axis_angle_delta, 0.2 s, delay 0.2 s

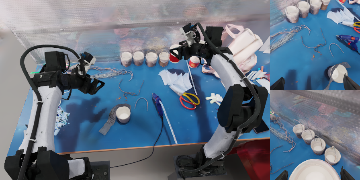R 508 -202 255, 69 58 -44, 63 -78 -5, 72. L 336 188 256, 50 -54 -67, -64 -76 14, 83. Camera -95 36 828, 54 -2 -84, -7 -100 -1

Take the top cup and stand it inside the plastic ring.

right position: -5.0 7.1 0.5; rotation: 0.03 -0.10 0.99 20.1; gripper: 7.0
left position: 2.0 -6.0 -1.7; rotation: -0.34 -0.29 -0.89 22.5; gripper: 8.2
